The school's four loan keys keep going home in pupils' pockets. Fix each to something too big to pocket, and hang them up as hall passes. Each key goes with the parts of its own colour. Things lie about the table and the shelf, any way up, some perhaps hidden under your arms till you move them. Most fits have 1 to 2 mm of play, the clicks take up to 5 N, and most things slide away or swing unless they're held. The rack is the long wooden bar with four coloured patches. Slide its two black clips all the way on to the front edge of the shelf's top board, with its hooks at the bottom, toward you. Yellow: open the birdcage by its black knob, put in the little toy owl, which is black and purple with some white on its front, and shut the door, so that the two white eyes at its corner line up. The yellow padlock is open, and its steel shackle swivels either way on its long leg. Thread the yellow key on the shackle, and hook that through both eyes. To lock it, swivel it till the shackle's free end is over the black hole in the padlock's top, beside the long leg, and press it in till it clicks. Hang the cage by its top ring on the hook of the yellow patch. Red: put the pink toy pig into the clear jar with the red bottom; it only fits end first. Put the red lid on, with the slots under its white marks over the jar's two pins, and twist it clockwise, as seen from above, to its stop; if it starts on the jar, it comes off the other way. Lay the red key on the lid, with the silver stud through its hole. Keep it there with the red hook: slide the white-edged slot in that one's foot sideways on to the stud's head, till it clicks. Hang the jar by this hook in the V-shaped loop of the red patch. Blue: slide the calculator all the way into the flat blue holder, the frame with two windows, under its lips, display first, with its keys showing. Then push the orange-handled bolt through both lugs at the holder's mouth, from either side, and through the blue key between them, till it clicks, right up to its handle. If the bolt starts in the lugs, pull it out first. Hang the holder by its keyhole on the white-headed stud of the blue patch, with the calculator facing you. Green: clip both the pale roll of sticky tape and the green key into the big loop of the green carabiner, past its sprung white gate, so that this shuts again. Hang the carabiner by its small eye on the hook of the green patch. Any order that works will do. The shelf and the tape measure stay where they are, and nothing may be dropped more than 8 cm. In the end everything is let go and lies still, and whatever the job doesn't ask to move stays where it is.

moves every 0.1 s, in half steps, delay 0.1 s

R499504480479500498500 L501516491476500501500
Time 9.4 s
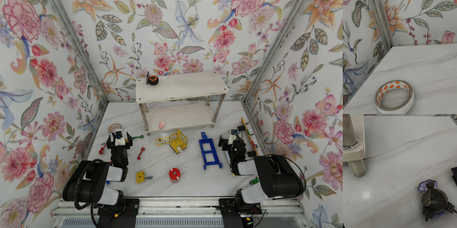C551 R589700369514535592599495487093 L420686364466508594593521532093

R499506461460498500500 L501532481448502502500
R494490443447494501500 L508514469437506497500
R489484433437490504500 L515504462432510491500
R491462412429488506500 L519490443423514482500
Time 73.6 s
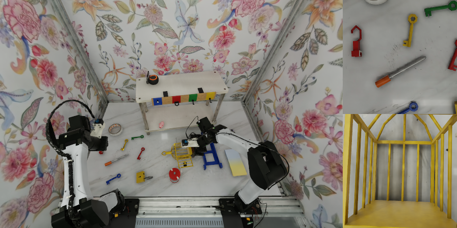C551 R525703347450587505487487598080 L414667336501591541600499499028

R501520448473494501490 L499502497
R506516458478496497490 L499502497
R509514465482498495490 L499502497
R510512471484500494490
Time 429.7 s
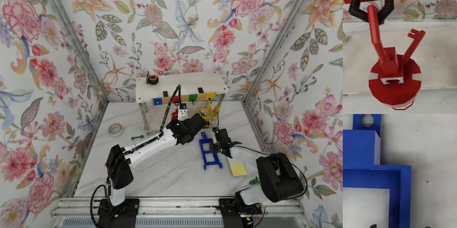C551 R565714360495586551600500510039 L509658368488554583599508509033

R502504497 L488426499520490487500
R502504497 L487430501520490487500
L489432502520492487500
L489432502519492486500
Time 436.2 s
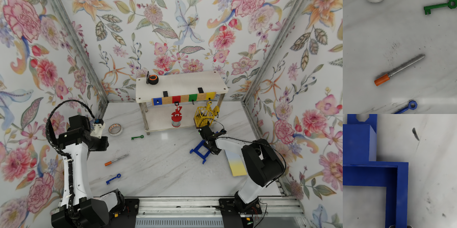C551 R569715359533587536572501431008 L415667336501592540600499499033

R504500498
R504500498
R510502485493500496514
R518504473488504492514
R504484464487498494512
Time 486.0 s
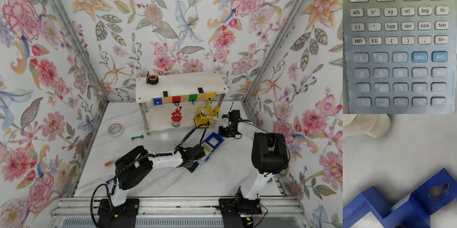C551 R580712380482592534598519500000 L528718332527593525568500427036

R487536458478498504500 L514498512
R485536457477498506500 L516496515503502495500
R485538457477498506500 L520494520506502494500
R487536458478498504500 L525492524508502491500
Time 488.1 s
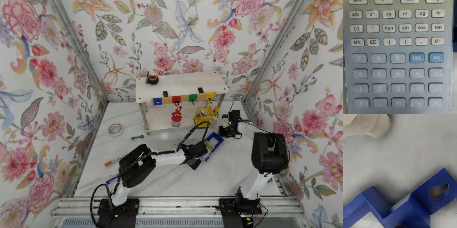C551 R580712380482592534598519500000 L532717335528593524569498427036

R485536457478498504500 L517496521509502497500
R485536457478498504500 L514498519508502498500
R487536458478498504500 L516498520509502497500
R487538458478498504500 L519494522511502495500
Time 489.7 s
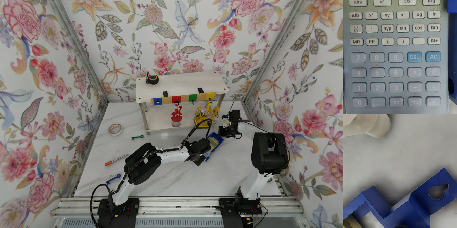C551 R580712380482592534598519500000 L539718341532590528568498427036

R487536458478498504500 L520494528509502497500
R485536457477498506500 L522494529509500497500
R485536457478498504500 L516494523508500498500
R485536457478498504500 L514494522508502498500
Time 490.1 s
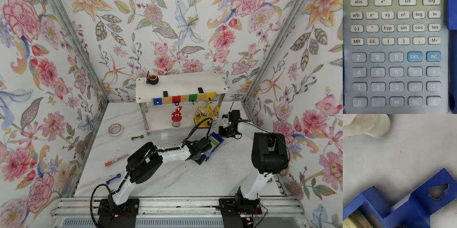C551 R580712380482592534598519500000 L541718343534590528568498427036

R487536458478498504500 L514494522507502500500
R487536458478498504500 L512496522507502500500
R487536458478498504500 L512496522507500500500
R485536457477498506500 L511496519506500502500
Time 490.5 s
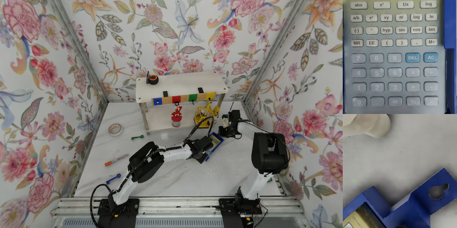C551 R580712380482592534598519500000 L544718345534589529568498427036

R485536457478498504500 L509496518
R485536457478498504500 L510498521
R485536457478498504500 L508498520506500499500
R487536458478498504500 L508498520506500499500
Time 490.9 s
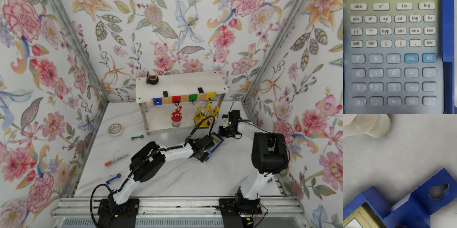C551 R580712380482592534598519500000 L545717346535589529568498427036

R487536458478498504500 L506498516
R485536457478498504500 L506498513506502502500
R485536457478498504500 L502498511506502502500
R487536458478498504500 L502498508
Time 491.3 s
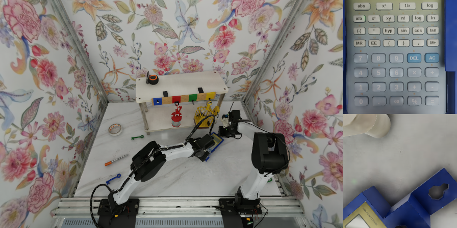C551 R580712380482592534598519500000 L546717348535589530568498427036

R487536458478498504500 L501498510
R487536458478498504500 L501498510
R487536458478498504500 L502498508
R485536457477498506500 L502498508
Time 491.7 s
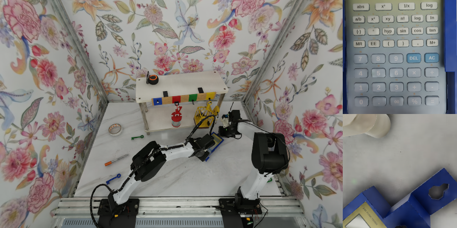C551 R580712380482592534598519500000 L546717348534589530568498426036

R487536458478498504500 L502498508
R487536458478498504500 L503498507
R487536458478498504500 L503500507
R485536457477498506500 L503498507
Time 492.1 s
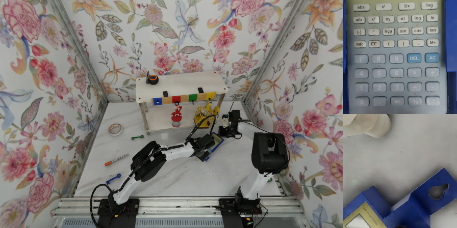C551 R580712380482592534598519500000 L546717348534589530567500426036

R487536458478498504500 L504500505
R487536458478498504500 L504500505
R485536457478498504500 L502498504
R487536458478498504500 L504498505
R486540445471498504500 L490486493
R485542435465500506500 L477472480
R489518445470504506540 L461460472501504498508
R494494455472508506540 L449446461498508499508
R512488464471520504537 L436440460494512498505
R542488477473532501512 L422446465493514500500
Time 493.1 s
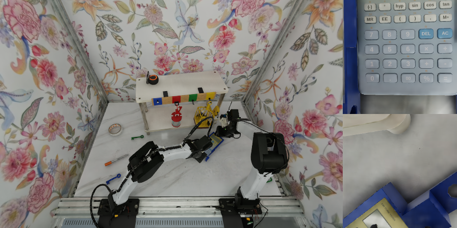C551 R576711378478593529597523500040 L540716346532589532567503426043

R541484496483532501506 L427468469491512503500
R537472517490532501500 L422484465487512506500
R531462533497532501500 L419490459484514506500
R533456541499534502500 L404490453483516508500
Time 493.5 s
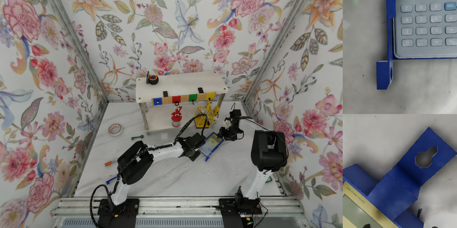C551 R582713374481597517596522481049 L528713346530590531566505425043

R526462534502526501500 L427482459485514504500
R524466528499528502500 L427480459485514504500
R519468525497528501500 L421486452485516504500
R519468529494530501500 L401494446480516508500
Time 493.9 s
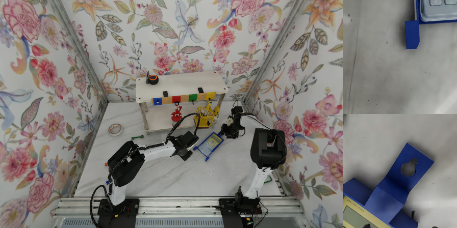C551 R584711376481597516593523470049 L519711346528591530564505423043

R517468528497526501500 L415494451481514507500
R515470524494528501500 L419490451482514505500
R512470518493528500500 L417494447481516507500
R511470519490530501500 L402496442480516508500
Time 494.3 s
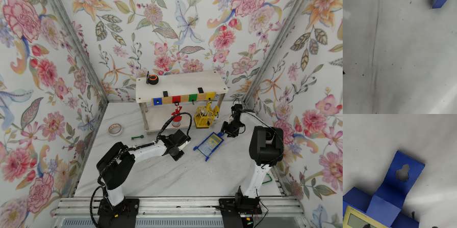C551 R586710378482598512589521459049 L506710345525593527562506421043

R511472517493526500500 L418496446481514507500
R509474516493524500500 L419496444481516507500
R504474515493524500500 L418498443479518506500
R504472519493526500500 L403498440478518507500
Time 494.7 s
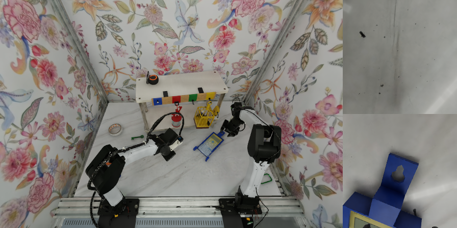C551 R586710379482598506583519448049 L494709344522595524559507420043

R505474518497522498500 L421498442479516506500
R503474514494520498500 L424498440479516506500
R499476512492520497500 L422500436478518504500
R494476516491522499500 L407504434477518506500
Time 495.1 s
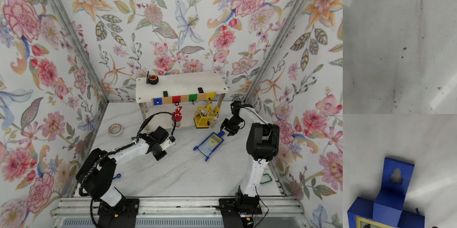C551 R587709380482598502578516439049 L482708343518596521556508418043

R494478513494518498500 L426502439478516504500
R490478508492516497500 L431502437479516503500
R487480506491516496500 L428502435477518502500
R483480508488518497500 L414502431476518503500
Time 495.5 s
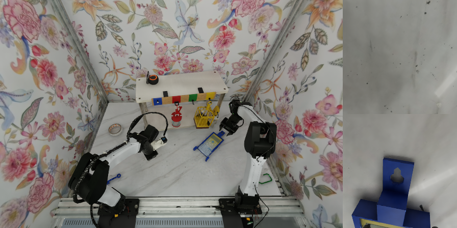C551 R585709380482598497573511432049 L469707343514597519554508416043

R487480506492514497500 L435502435478516500500
R494480506497510498500 L441502434478518500500
R501478503499508497500 L438504435477518499500
R503478509504506498500 L423502435477516499500
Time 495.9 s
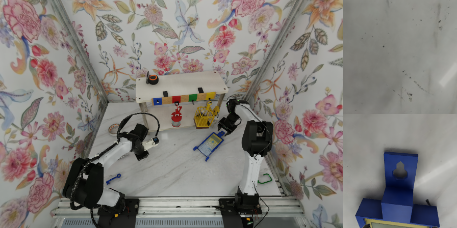C551 R583710380482598492569507428049 L456706342511598516551508414043

R504478512505504496500 L444502436479514498500
R504478512507504497500 L450502434479516498500
R502482511507502497500 L445504435478518497500
R501488506 L428504435477516499500
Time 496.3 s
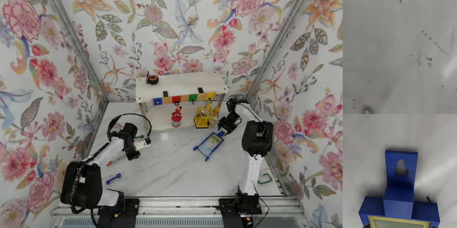C551 R583708380482598493568507427049 L444705341507599513549508413043

R501488506 L449502440481514497500
R499488504 L457500442482514495500
R499490504 L453498447483512496500
R499492502 L437496451483506496500
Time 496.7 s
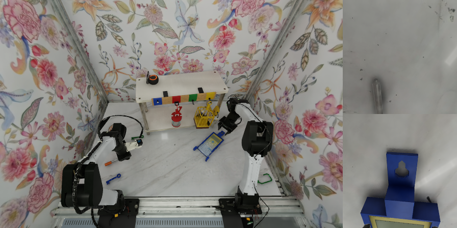C551 R583708381483598493567507426049 L431706339504599510547507412043

R499492502 L458494455484506494500
R499492502 L462494460486508493500
R499492502 L456494461486508493500
R499492502 L447496460484504492500
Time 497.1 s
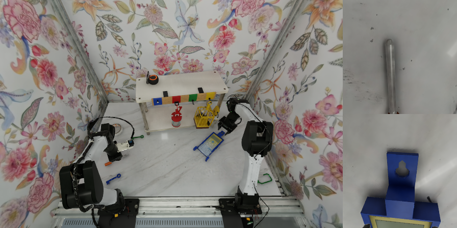C551 R583708381483598493567507427049 L419705338500600508548507413043

R499492502 L465496462484504492500
R500496500 L481496463485508490500
L488496463488508489500
L491496463489506488500
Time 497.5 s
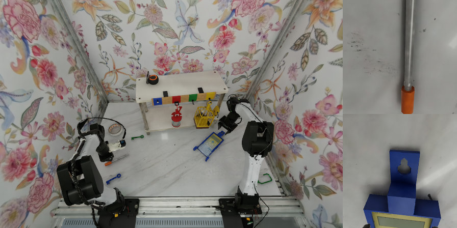C551 R583707381483598495568508427049 L407705337497600505549506413044

L494498465489504488500
L504498469487506487500
L512498472488506485500
L513498470490504486500
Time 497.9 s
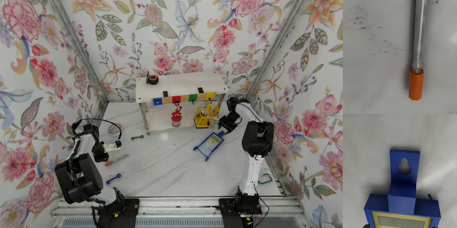C551 R583707381483598495568508427049 L401704336495600504549506413044

L517498468490504486500
L517498468490502486500
L517498471491502484500
L522498474491502484500
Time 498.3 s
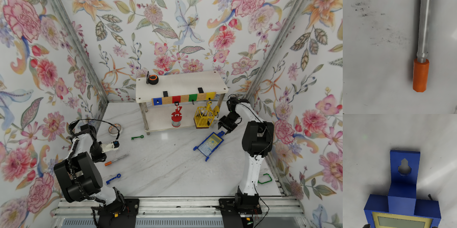C551 R583707381483598495568508427049 L398704335494600503549506413044

L528498473491502484500
L535500473491504484500
L535500473492502483500
L535500473492502483500
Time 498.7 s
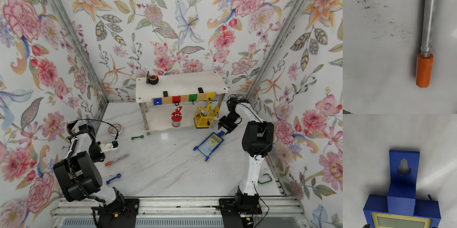C551 R583707381483598495568508427049 L396704335493600503549506413044

L537500474492502483500
L535500476492502483500
L529498478494502487500
L522498486497500491500
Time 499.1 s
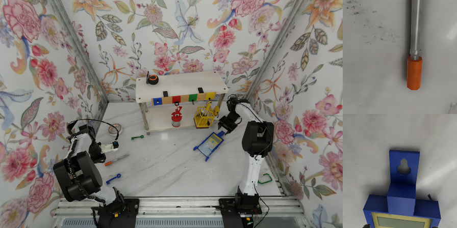C551 R583707381483598495568508427049 L399704333498600500548501412044

L514498490
L506498494
L502500497
L502504497
